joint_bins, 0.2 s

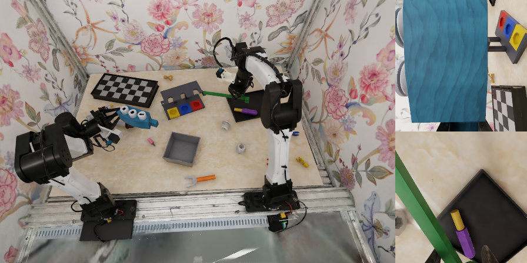R joints 9 123 111 -68 0 -44, 451 -229 119, 17 4 -98, 78 -62 11, 40. L joints 22 94 26 61 74 96, 342 267 171, 61 -79 -4, -3 2 -100, 25. Camera -183 -39 834, 53 0 -85, -5 -100 -3

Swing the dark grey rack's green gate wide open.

128 126 128 130 127 127 110 128 128 128 128 128 128 0
